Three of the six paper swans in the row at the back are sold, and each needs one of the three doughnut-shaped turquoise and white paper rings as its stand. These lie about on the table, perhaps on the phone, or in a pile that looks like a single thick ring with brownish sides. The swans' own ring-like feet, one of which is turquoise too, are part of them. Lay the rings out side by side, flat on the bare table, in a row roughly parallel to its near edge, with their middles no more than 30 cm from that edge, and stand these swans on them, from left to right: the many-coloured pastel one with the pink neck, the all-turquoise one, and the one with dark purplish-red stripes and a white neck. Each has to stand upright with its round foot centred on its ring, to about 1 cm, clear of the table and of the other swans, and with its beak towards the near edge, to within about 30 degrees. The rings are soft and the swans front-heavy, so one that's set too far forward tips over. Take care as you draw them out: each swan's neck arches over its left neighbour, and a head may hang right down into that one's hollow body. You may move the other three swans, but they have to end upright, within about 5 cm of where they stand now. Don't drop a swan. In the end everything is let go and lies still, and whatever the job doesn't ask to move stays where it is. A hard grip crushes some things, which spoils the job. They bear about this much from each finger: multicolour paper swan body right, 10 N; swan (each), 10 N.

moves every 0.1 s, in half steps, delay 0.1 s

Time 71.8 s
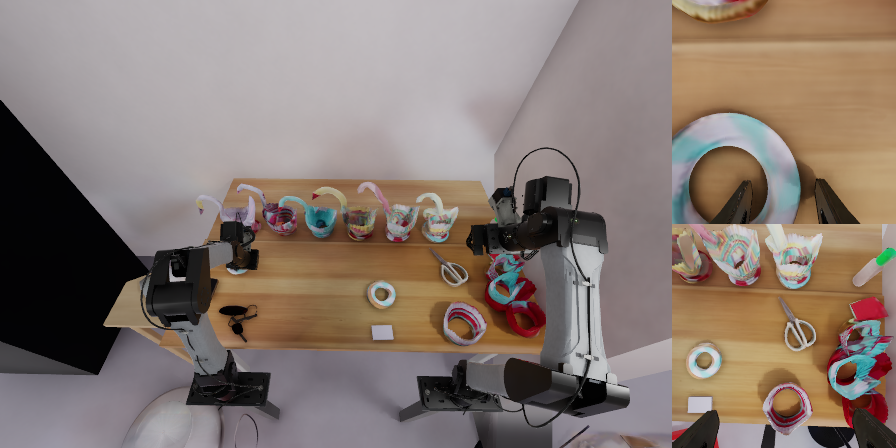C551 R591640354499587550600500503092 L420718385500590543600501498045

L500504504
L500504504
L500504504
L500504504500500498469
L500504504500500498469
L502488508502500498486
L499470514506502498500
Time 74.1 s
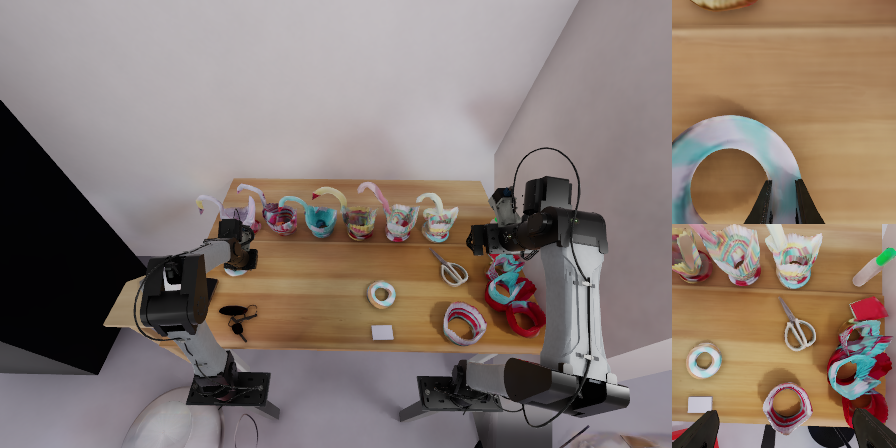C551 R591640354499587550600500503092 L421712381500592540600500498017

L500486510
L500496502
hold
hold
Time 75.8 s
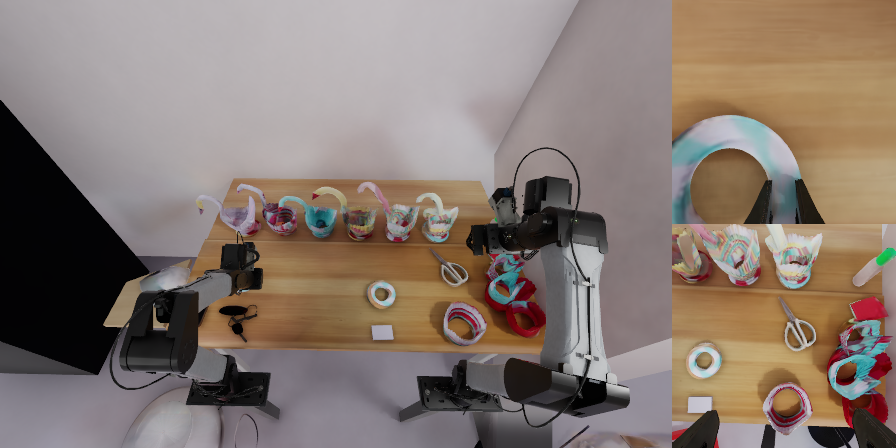C551 R591640354499587550600500503092 L429713366503586551600498497017

L496542468486498501500
L495534476490498502500
L497518488
L498506496
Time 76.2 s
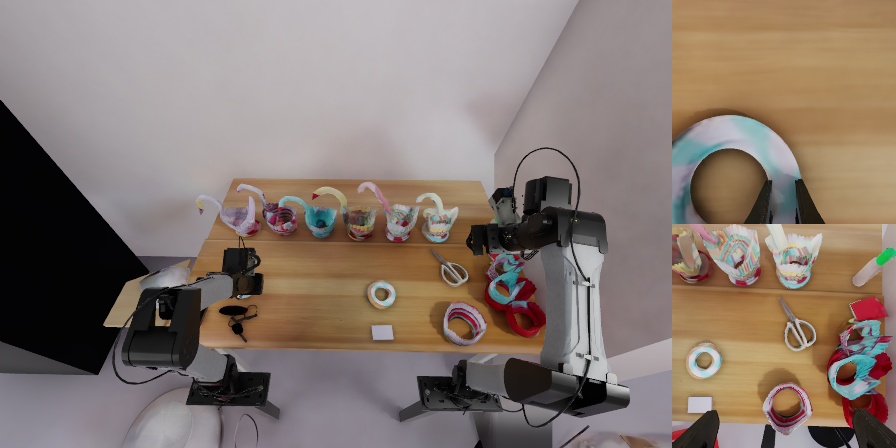C551 R591640354499587550600500503092 L428717363503589546600498498017

hold
hold
hold
hold
R480526491496496500460 L500500500500500500530
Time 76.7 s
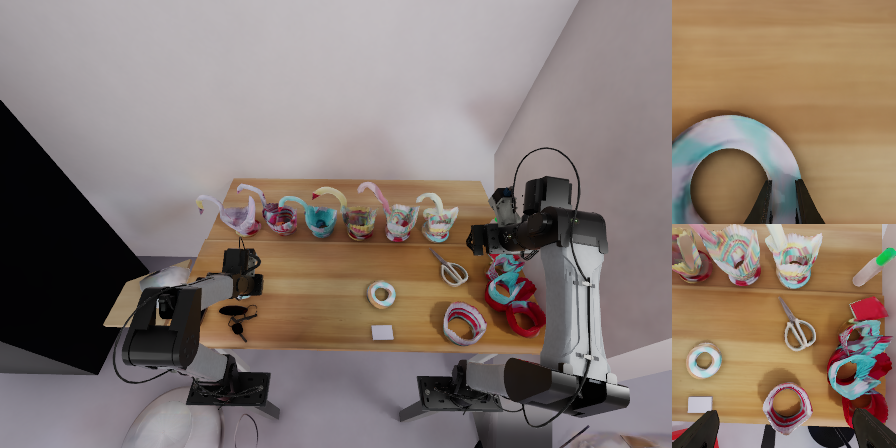C551 R591640354499587550600500503092 L428718362502589546600498498017

R461552480492492502460 L500500500500500500530
R435582473490488500473 L499478512506500500514
R421592472494488500491 L501454522510500500500
R413602474496490498500 L499426530514500501500
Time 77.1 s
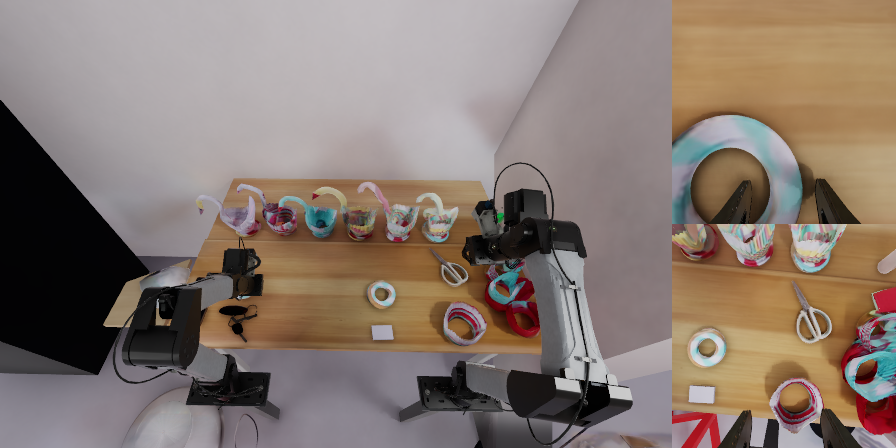C551 R584652351495590543600501510046 L428718362502589545600498498046

R413608480496492498500 L496396540520500499500
R415612482494496498500 L493356552526500499500
R419614482494498496500 L490332548526500499500
R423616484494500496500 L482318535524500499500
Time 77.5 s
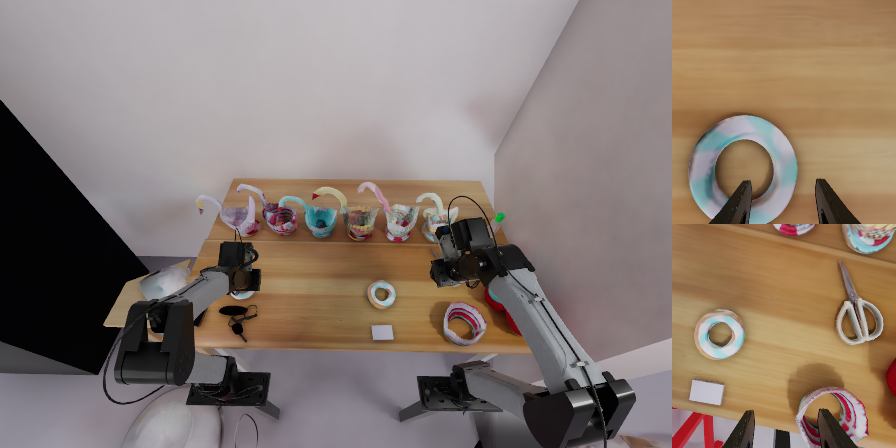C551 R567672348492592538598500521044 L428706363502589546600499499046

R427618486494500496500 L477312523522500501500
R434618495492502496500 L474314509518502501500
R440620497492502496500 L472314503516504501500
R449592522504506500500 L470316499516506501500
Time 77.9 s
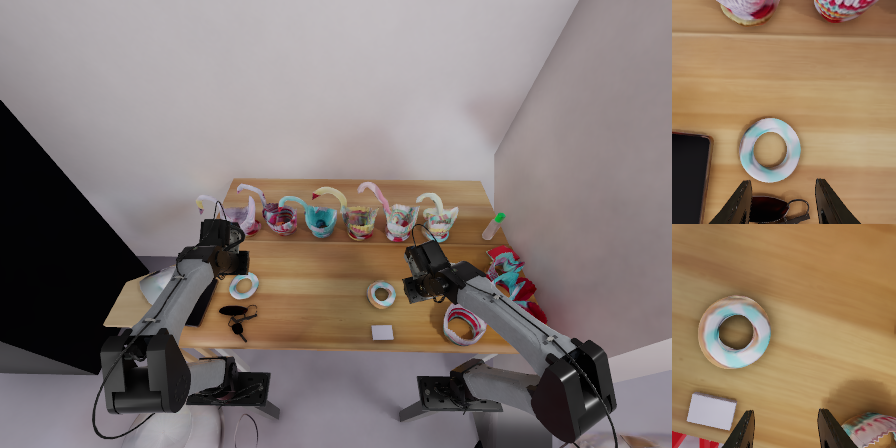C551 R554693346491593535596499527044 L423682363500588548600499502046

R456566540512508507500 L472316495516510501500
R474532531510508504500 L478326491516512501500
R491514512504506500500 L483338489514514503500
R496502502 L493382478504514500500
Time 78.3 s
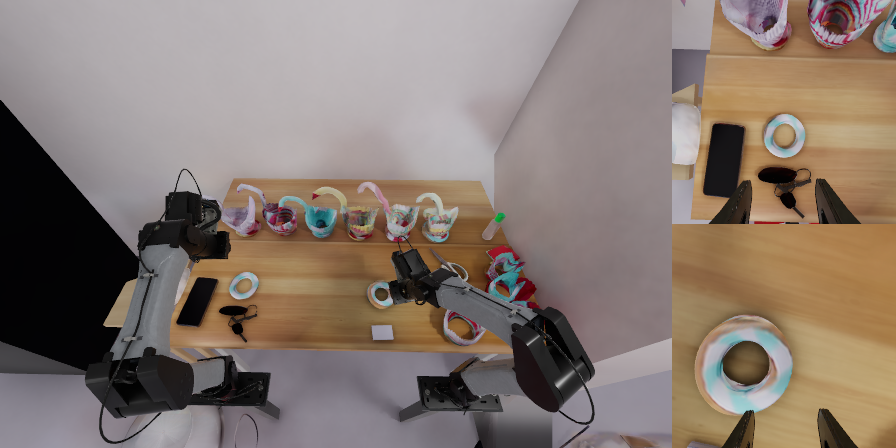C551 R547703351490592539597500525044 L418656360499587549600500502046

R496500504 L500414466496514500500
R496500502 L503446476498512498500
R496500504 L502460494506510498500
L502472500508508498500
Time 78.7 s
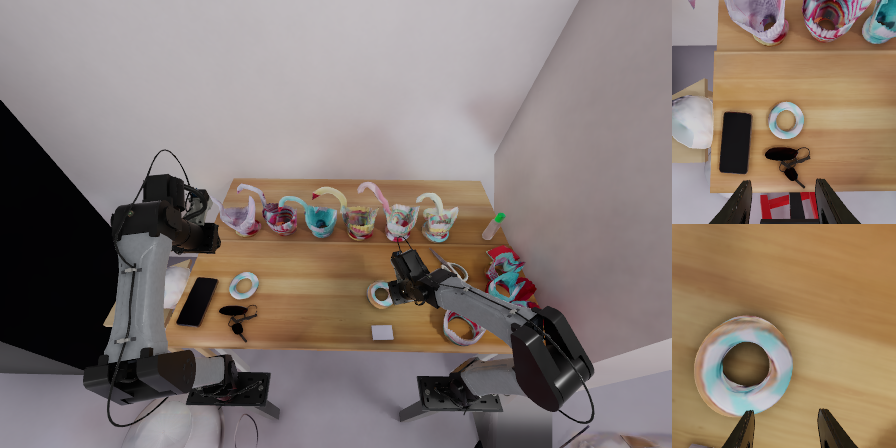C551 R547703351491591539597500524044 L417645355501589545600500498046

L504476500506506498500
L504476500506506498500
L504476500508506498500
L504480500506504500500
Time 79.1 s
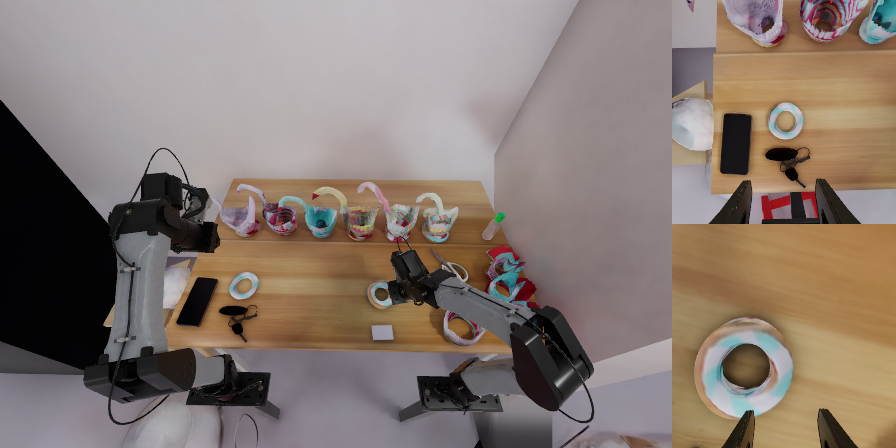C551 R547704351491591540597499523044 L417644355502589546600500497046

L502488498
L502492498
L502496498
hold
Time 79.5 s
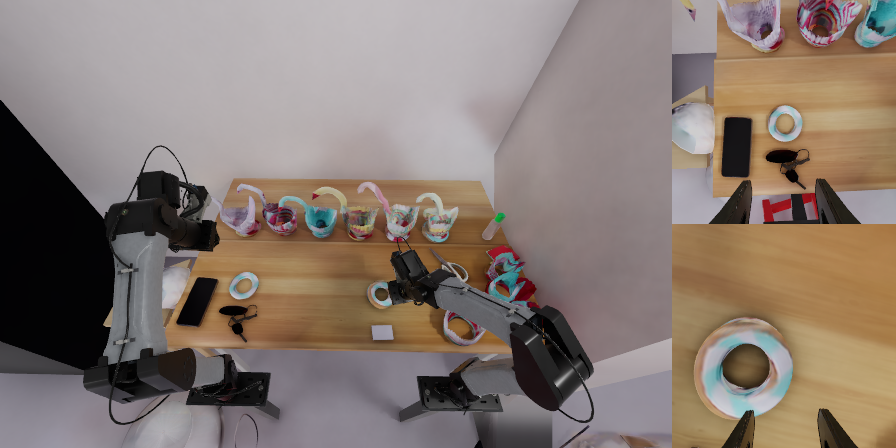C551 R547704351491591540597499523044 L417642355503588547600500495046

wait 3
R500518498496500500500
R502538498494498498500
R500556504492498496500
R499562512492498498500
R497548520498500500500
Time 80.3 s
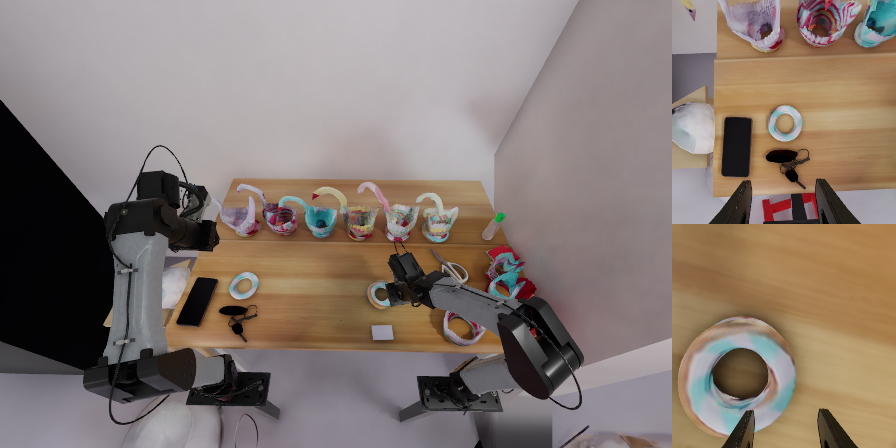C551 R546710352492592538597499523044 L417642355503588547600500495046

R495536520500498502500
R493518520504498504500
R495508518
R500502510
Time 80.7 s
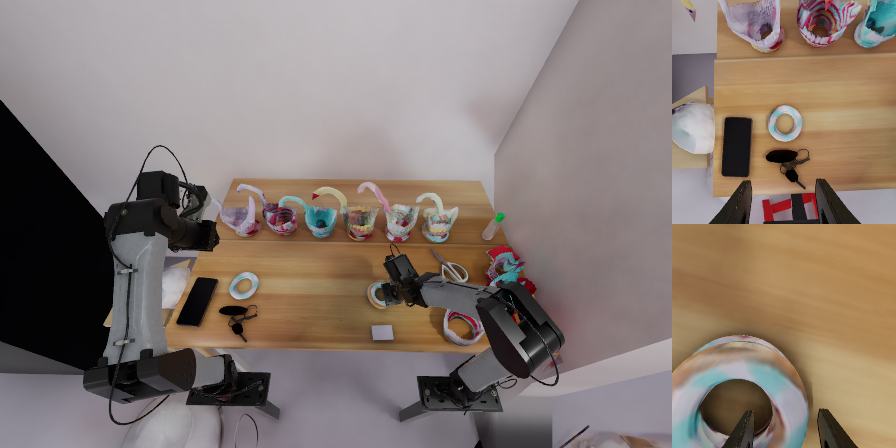C551 R544716356491591540597499523044 L417642355503588547600500495046

R502500506
R500496508
R500496508
R500496508
R500496508
R500494508
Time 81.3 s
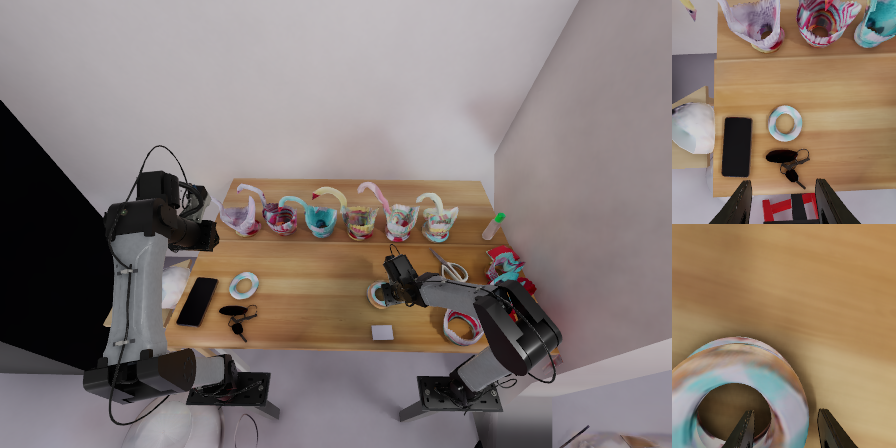C551 R545717356492592539597499523044 L418642355503588547600500495046

R498494506
R496494506
R496494506
R496494506
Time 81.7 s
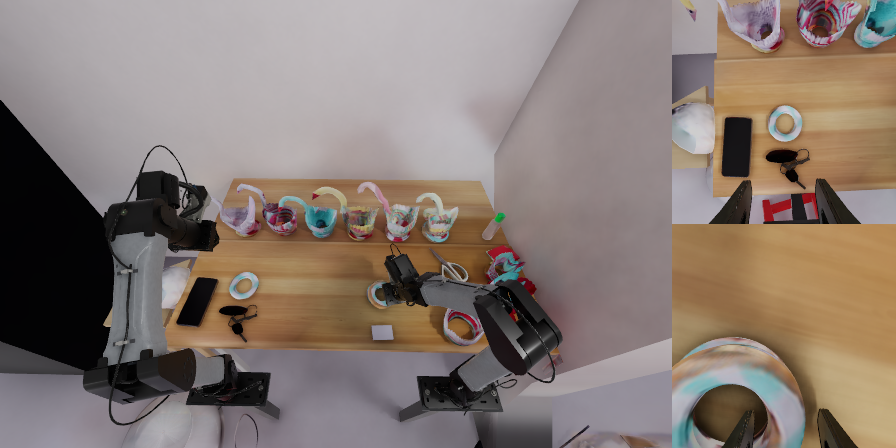C551 R545717356491592539597499524044 L417642355503588547600500495046

R496494506
R498496504
hold
R500498502502500500469
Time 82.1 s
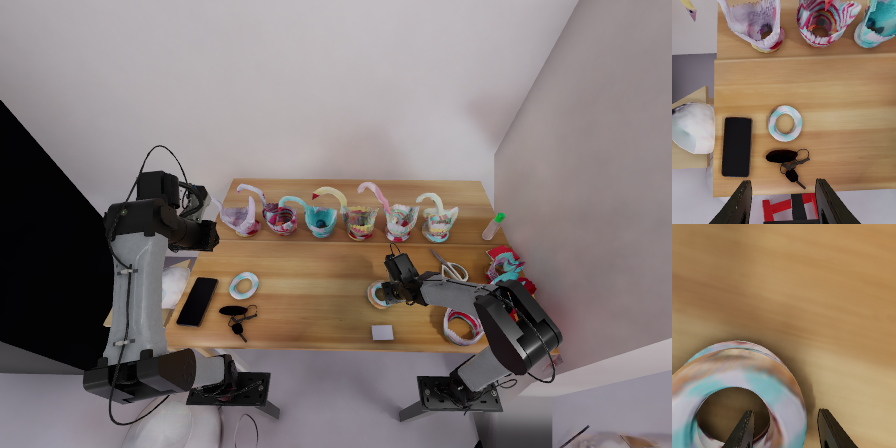C551 R545716357491591540597499524044 L418642355503588547600500495046

R502500502502500500469
R496484508506500502486
R493470512508500504500
R487456513508498504500
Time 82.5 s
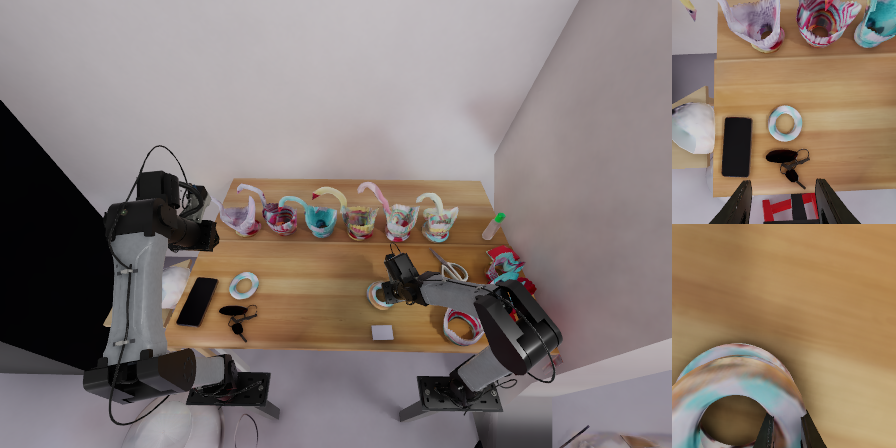C551 R544716357490591540597500524017 L418642355503588547600500495046

R483446511508498504500
R486450505506498504507
R490462500502500502500
R492472494
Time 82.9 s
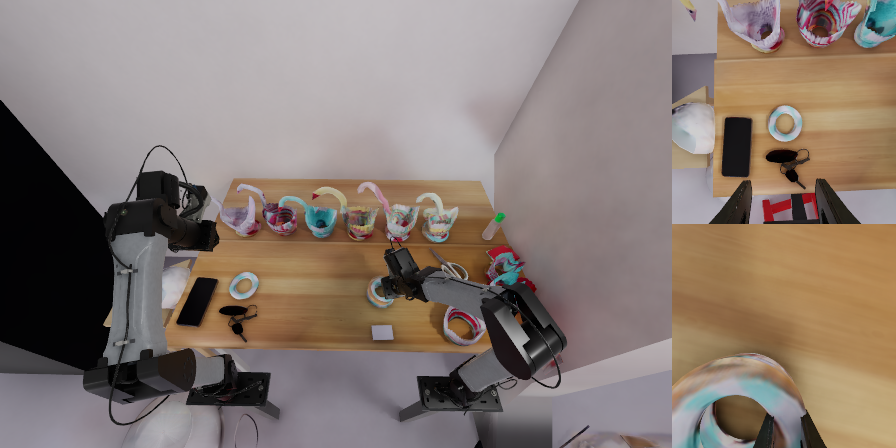C551 R543711359490590542597500524017 L418642355503588547600500495046

R490476492500500500500
R490478492500500500500
R490478492
R492478496
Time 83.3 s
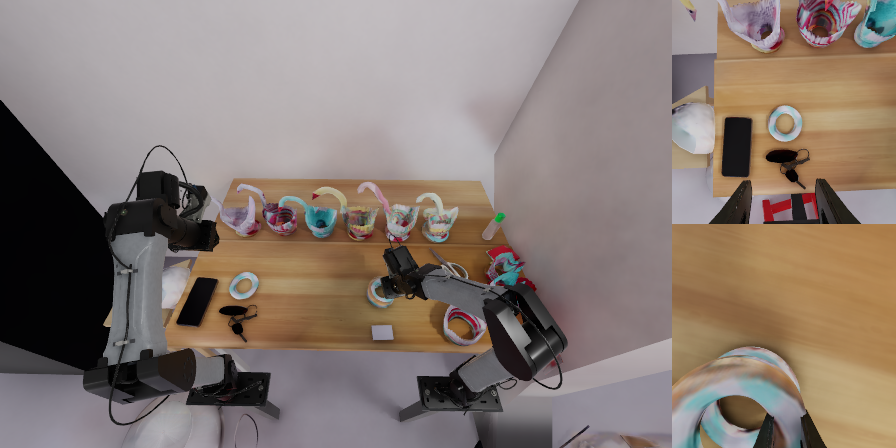C551 R543709358491592539597499525017 L418642355503588547600500495046

R492480496
R492482498
R492482498
R494482498
R494482498
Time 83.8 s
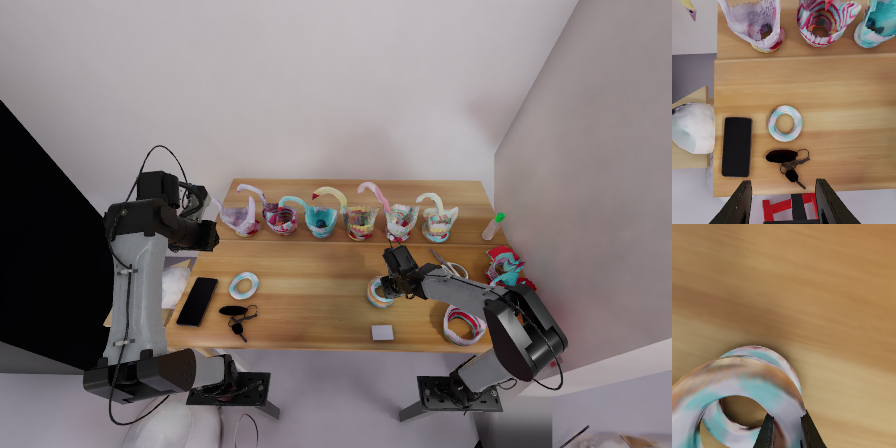C551 R543709358491592539597499525017 L418642355503588547600500495046

R496486500
R498492500
hold
hold
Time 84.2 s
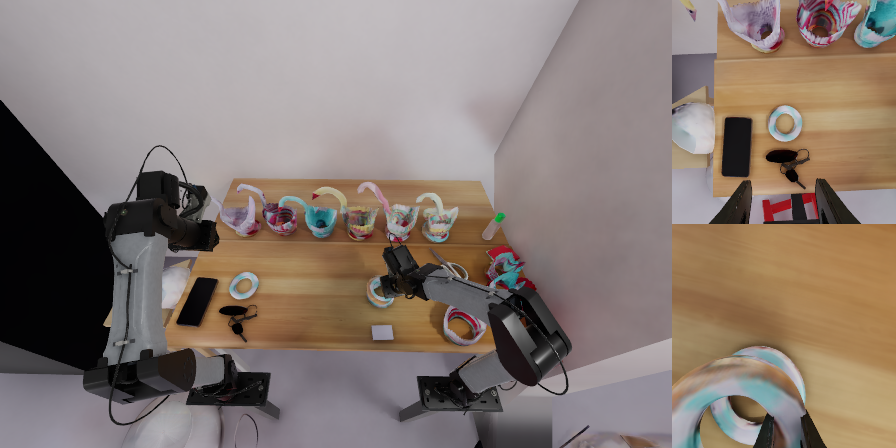C551 R542707358489591540597501525017 L418642355503588547600500495046

hold
hold
R470498505500498498500
R437496511500494498500
R397496521
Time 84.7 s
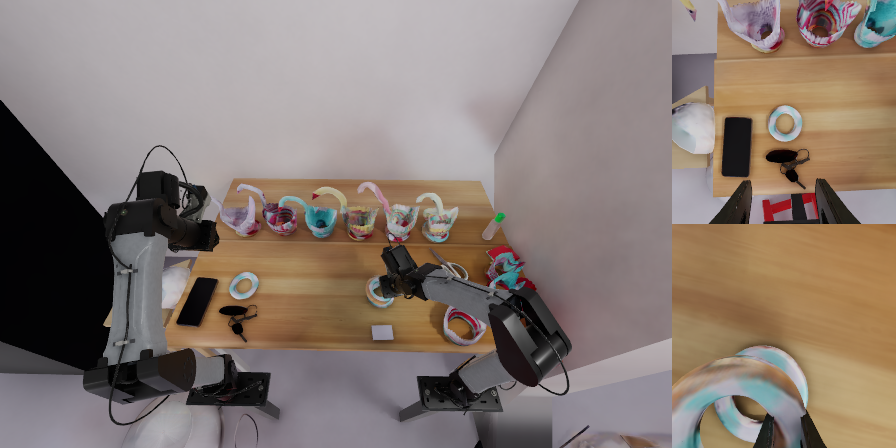C551 R539705358489590541597500526017 L418642355503588547600500495046

R381508522498498498500
R371518522496504498500
R371522524496510496500
R377538524496512494500
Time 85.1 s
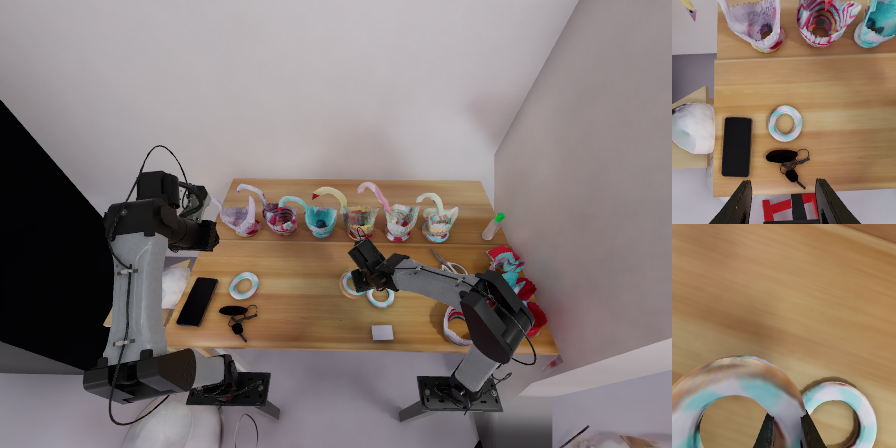C551 R517703362486590541595500531017 L418642355503588547600500495046

R383552522496512494500
R417572514494512492500
R446584507492510490500
R478578505494510490500
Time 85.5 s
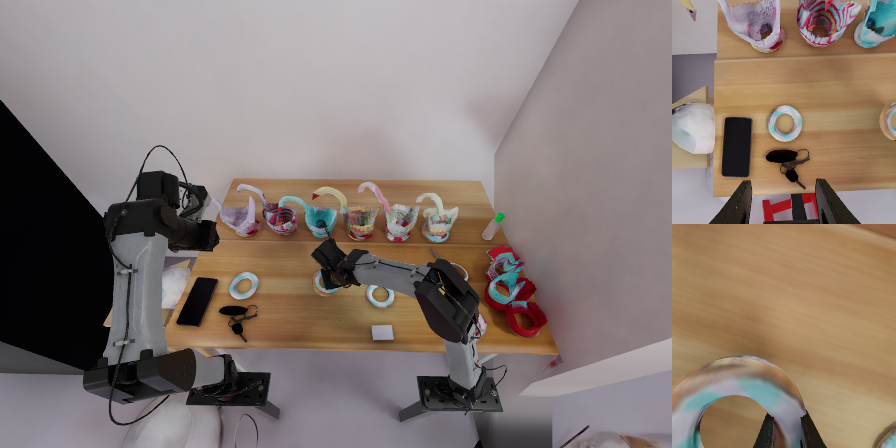C551 R496708365488591541596500528017 L418642355503588547600500495046

R490568508498508494500
R500548506500506496500
R502534506
R504532502
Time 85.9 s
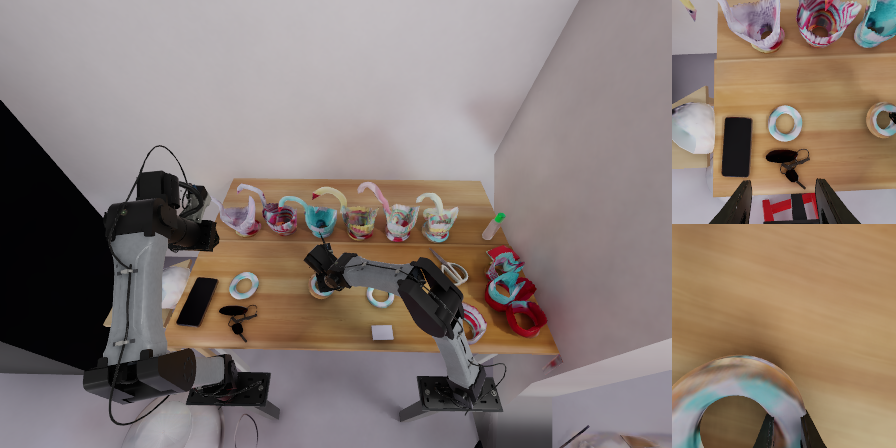C551 R494714365491591540597498525017 L418642355503588547600500495046

R504532500
R504532500
R504532500
R506528498496500496500
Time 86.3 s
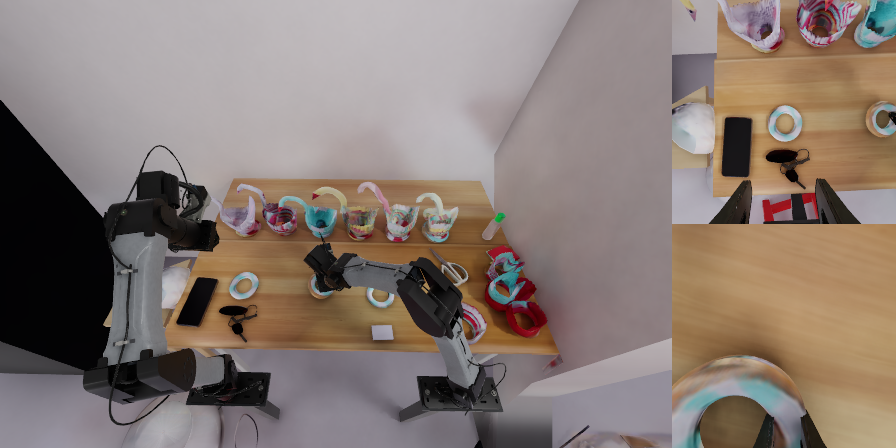C551 R494715366492591541597498525017 L418642355503588547600500495046

R504518498
R502508500
R502504500
R502504500
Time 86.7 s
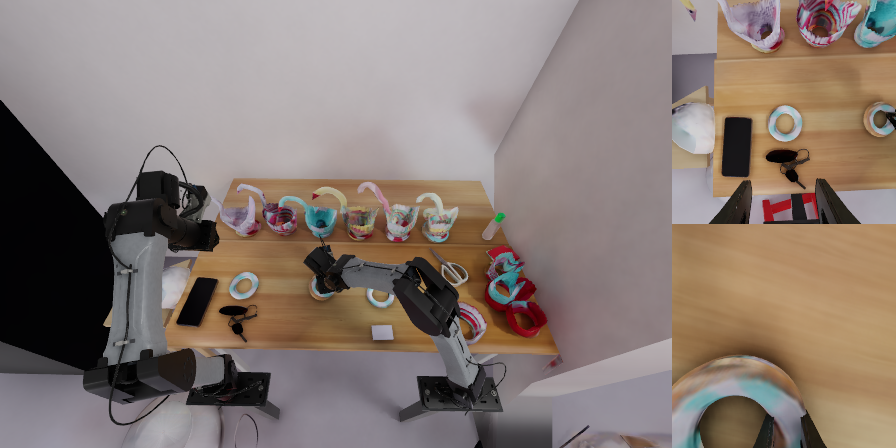C551 R494717365493591540597497525017 L418642355503588547600500495046

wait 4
R502502500500500500529
R502502500500500500529
R502502498498500498514
R504502498
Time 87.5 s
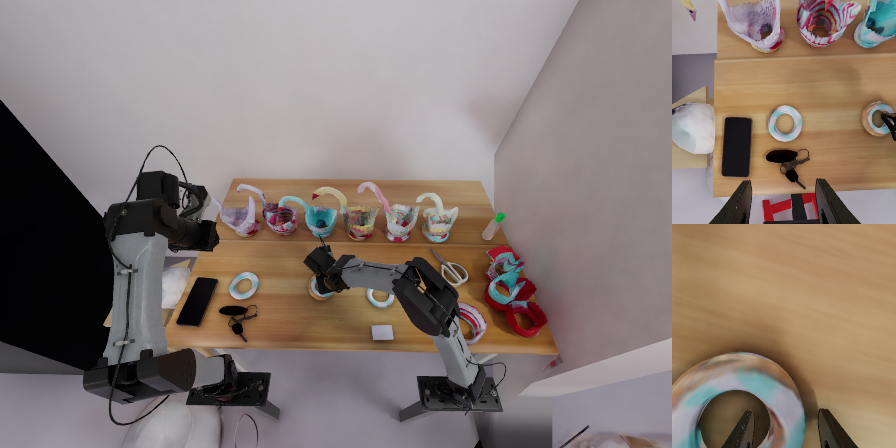C551 R494718366493591540597497525045 L418642355503588547600500495046

hold
hold
R494476504502500502500 L526514493498504498500
R488454509506500506500 L553528489496508498500
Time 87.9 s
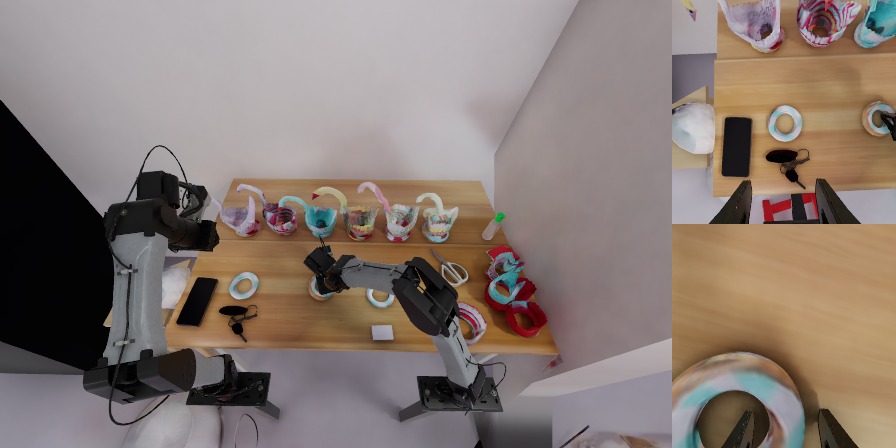C551 R494718365493592539597497525045 L418642355503588547600500495046

R489430515508502508500 L587552480492510500500
R495410518509502510500 L605572477488506501500
R526390509509506510500 L613586480486498501500
R552372501511508511500 L613588482488490503500
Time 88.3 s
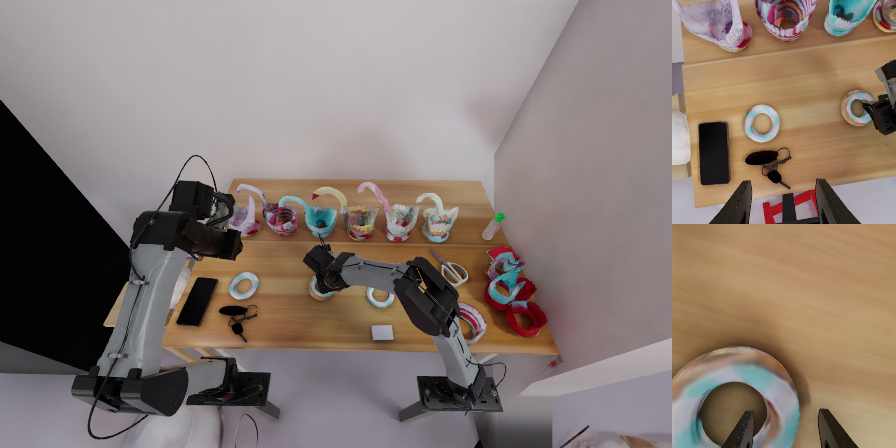C551 R495715365495592538597495525045 L435647352509588546599499483046

R584360498513512511500 L611588483492484506500
R611368491514516509500 L609586485494478506500
R625382488514516507500 L607588489494476508500
R631390488514518505500 L607592491494474508500
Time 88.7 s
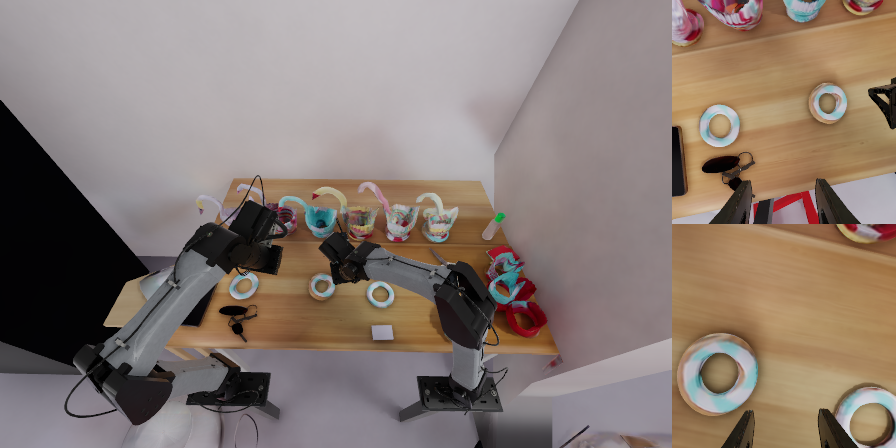C551 R508696364493590542598499518045 L458658349510589544598499480046

R635394491514516505500 L608596493496476510500
R635396491516514503500 L609594491498476508500
R635398491516510503500 L608596493500478508500
R633400490514508501500 L608596495500478508500
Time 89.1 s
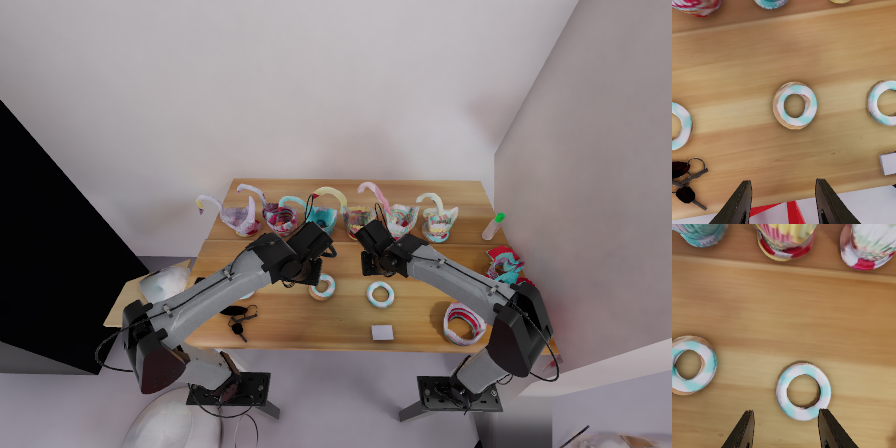C551 R530679363496588547600501507045 L480670347507590543599500485046

R635402491512504501500 L612592501500480506500
R631406486508500500500 L622582508504482502500
R627400486508496500500 L627576514506484498500
R619390488512494501500 L627580514504486498500
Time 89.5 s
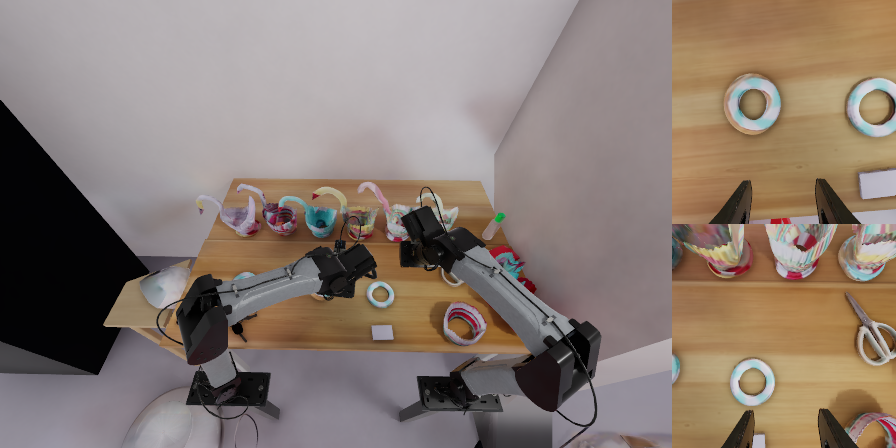C551 R554666361502587549600499498045 L501685346502591541599502490046

R617386488514492501500 L615584516504488498500
R619388484512492501500 L605588517502488498500
R609396481512490501500 L577580518502490500500
R599404483512486499500 L555572523504490498500
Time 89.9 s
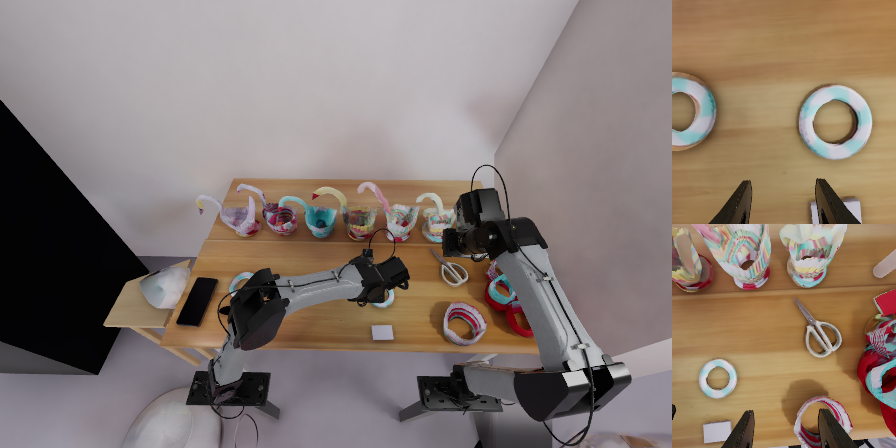C551 R578651359506587550600499491045 L521698348502591541600501494046

R565428477506478500500 L527546515504494500500
R541450474500472502500 L511526511504496502500
R509472484498472502500 L506514508
R494480498504478502500 L504514506
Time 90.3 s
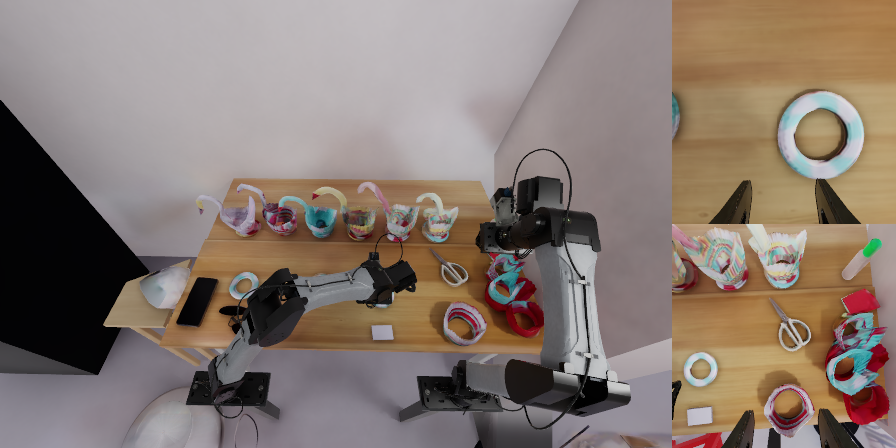C551 R593641355504587549600499494045 L526703349502591541600499497046

R486484501506484502500 L500518504
R488486499506490502500 L500518504
R492486498506494502500 L500516504
R494486498506494502500 L502510502
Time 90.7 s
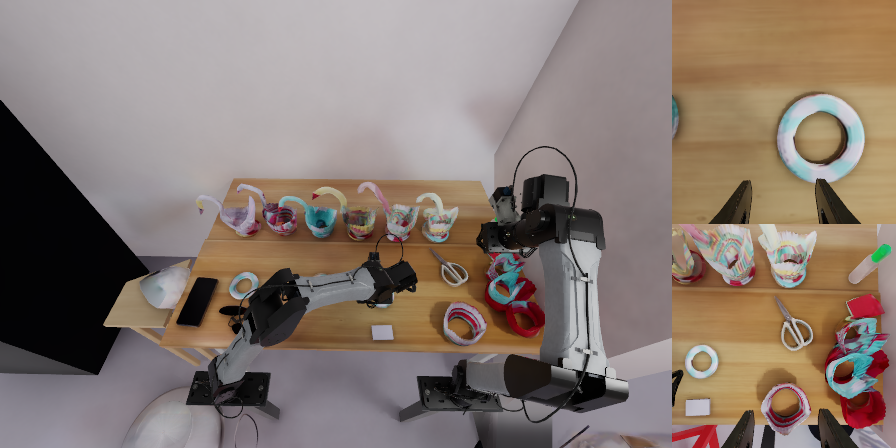C551 R592640355501587548600499500045 L526705350501591542600500497046

R496488498506496500500
R496490498
R496492496
R498492496
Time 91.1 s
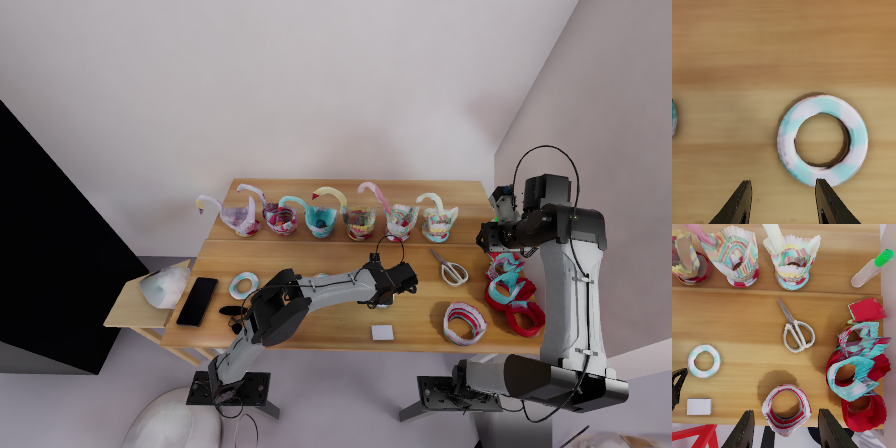C551 R592640355499587549600500502045 L526705350500590543600501497046

R498492496
R498496498
hold
hold
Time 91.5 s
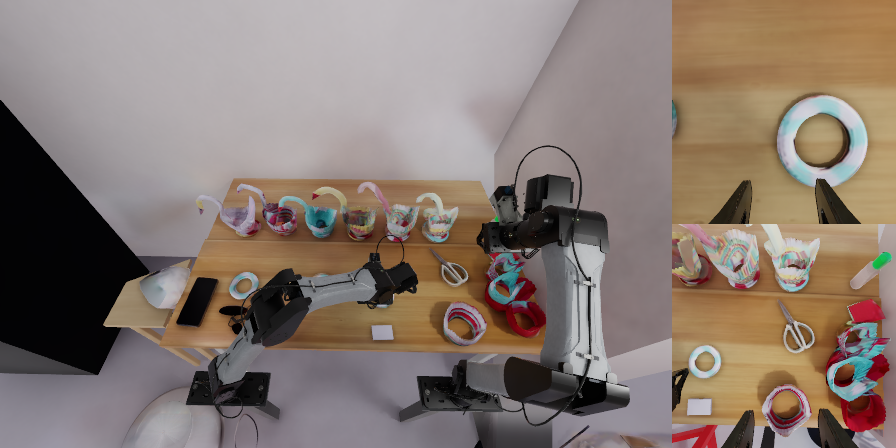C551 R592639354499586551600499502045 L526705350500590543600501497046

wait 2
L496520502498500502500
L492538506498500504500
L487558513496500506500
L481572519496500508500
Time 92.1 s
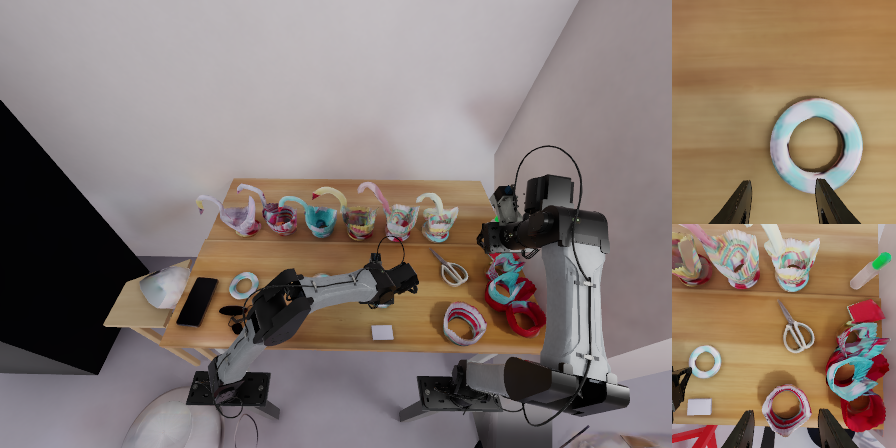C551 R592639354499586551600499502045 L528707351502590544600499497046

L477570519496500510500
L473564517496500510500
L475548511496502508500
L478536507496504508500
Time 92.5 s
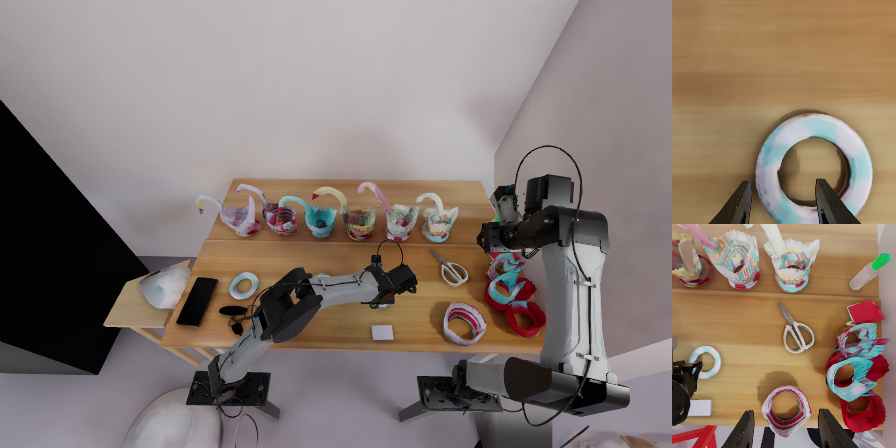C551 R592639355499586551600499502045 L530714355504589545600497498046

L474528503496504508500
L472526499494502508500
L470526497494502510500
L470526495494502510500
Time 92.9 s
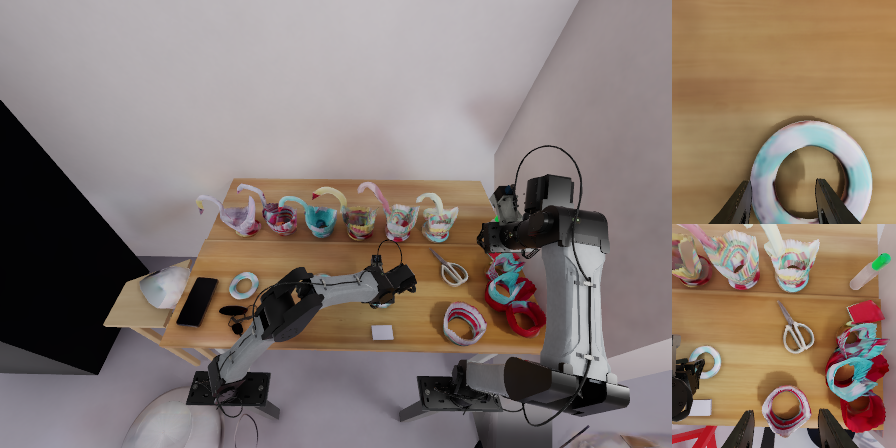C551 R592639355499586551600499502045 L530715356505589546600496498046

L470524495494502510500
L470524495494502510500
L478518497494502508500
L488510497
